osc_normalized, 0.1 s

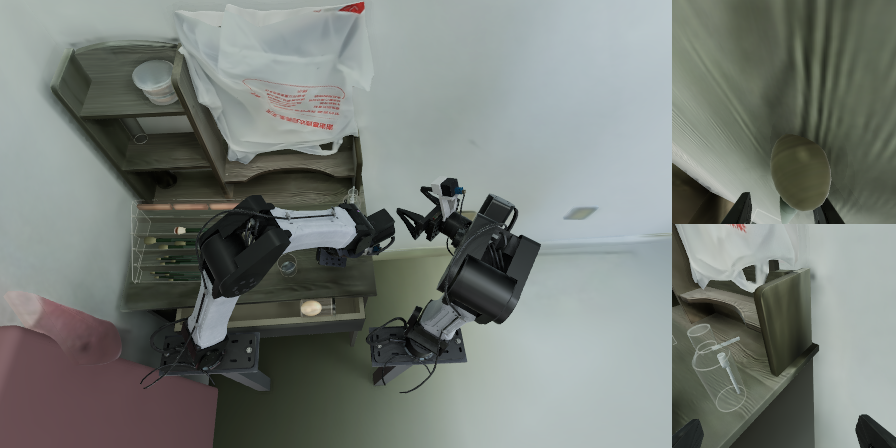R 308 -244 114, 70 69 -17, 68 -72 -12, 93. L 249 -26 22, 42 32 -85, -91 16 -39, 39. Camera -148 -31 858, 48 -3 -88, -4 -100 1

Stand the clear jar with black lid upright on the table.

[0.000, 0.000, 0.000, 0.000, 0.000, 0.000, -1.00, -0.034, 0.011, 0.052, -0.007, -0.001, 0.003, 0.15]
